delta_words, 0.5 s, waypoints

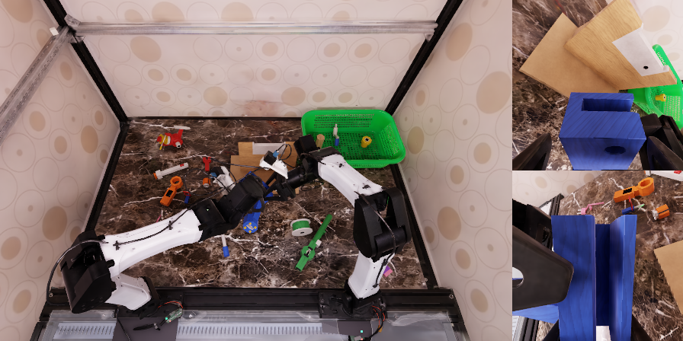R 31 760 395, -84 50 -19, 9 49 87, 41. L -23 726 390, 24 60 76, 68 -66 31, 81. Camera 912, 0 85 53, 100 0 0

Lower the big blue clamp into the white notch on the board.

R close 41 L right 2 away 1 tipaway 0 close 5
